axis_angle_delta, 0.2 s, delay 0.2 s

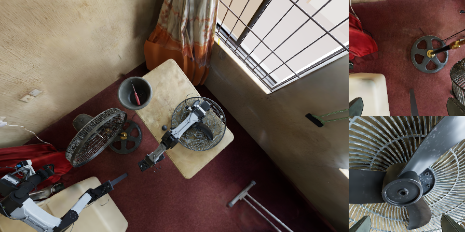R 88 -690 120, -12 -6 -99, 16 -99 4, 78. L 276 278 318, 47 2 -88, 2 -100 -1, 92. Camera 16 -441 1201, 17 -11 -98, -51 -86 1

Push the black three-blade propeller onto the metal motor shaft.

right position: -0.3 0.1 -0.6; rotation: 0.97 0.17 -0.15 0.9; gripper: 7.9
left position: 0.0 0.0 0.0
